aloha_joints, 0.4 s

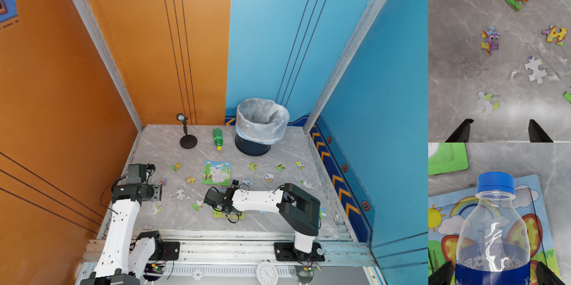R joints 66 108 66 -45 24 83, 199 -24 33, 40 -12 -91, -30 -96 0, 77. L joints 7 51 47 -61 3 7, 205 322 153, 42 0 -91, 0 -100 0, 55. Camera -122 48 897, 64 1 -77, 1 -100 -1
[0.128, 0.895, 0.825, -1.067, 0.055, 0.123, 0.59, 1.156, 1.879, 1.156, -0.788, 0.427, 1.446, 0.83]

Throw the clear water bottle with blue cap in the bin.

[0.128, 0.895, 0.825, -1.067, 0.055, 0.123, 0.58, 1.156, 1.880, 1.156, -0.788, 0.427, 1.446, 0.68]
